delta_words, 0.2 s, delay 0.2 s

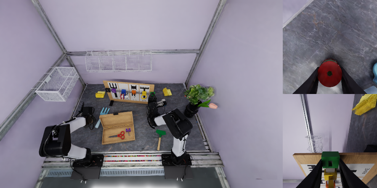R 88 712 571, 10 -1 99, 0 100 1, 38. L -449 869 403, -35 87 35, 70 0 71, 47. Camera 886, -1 77 63, 100 1 0

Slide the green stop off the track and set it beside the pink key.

R right 48 near 8 cw 1 close 3 L tipaway 0 close 7
